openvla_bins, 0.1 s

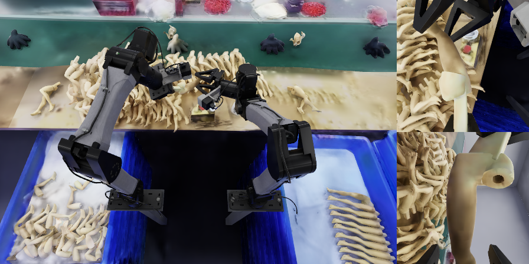R 1 -188 807, -91 -31 27, -3 -61 -79, 52. L -92 -144 747, 41 12 90, 25 94 -24, 11. Camera 884, 1 -46 -89

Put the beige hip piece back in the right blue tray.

128 128 128 128 128 129 147 128 128 128 128 128 128 1
